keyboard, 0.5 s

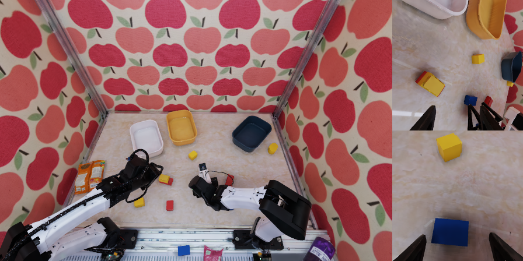R 39 850 356, -13 73 67, 98 -2 22, 79. L -172 754 364, 39 69 62, 64 -68 35, 55. Camera 894, 0 78 63, 100 -1 0

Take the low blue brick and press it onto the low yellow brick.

R> f1
